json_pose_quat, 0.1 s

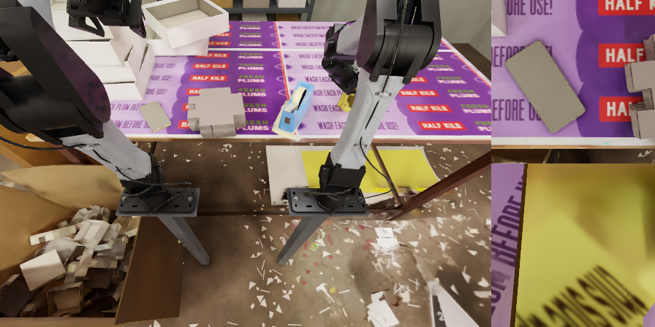R 399 -388 99, 26 -71 -65, -94 -35 1, 43. L 277 276 327, 50 2 -87, 0 -100 -2, 92. Camera -244 -1 557, 57 -1 -82, 0 -100 1
{"right": {"position": [0.399, -0.388, 0.099], "rotation": [0.240, 0.747, -0.516, 0.342], "gripper": 0.043}, "left": {"position": [0.277, 0.276, 0.327], "rotation": [0.009, -0.966, 0.001, -0.257], "gripper": 0.092}}

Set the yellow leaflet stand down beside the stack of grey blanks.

{"right": {"position": [0.407, -0.389, 0.126], "rotation": [0.232, 0.739, -0.518, 0.362], "gripper": 0.039}}
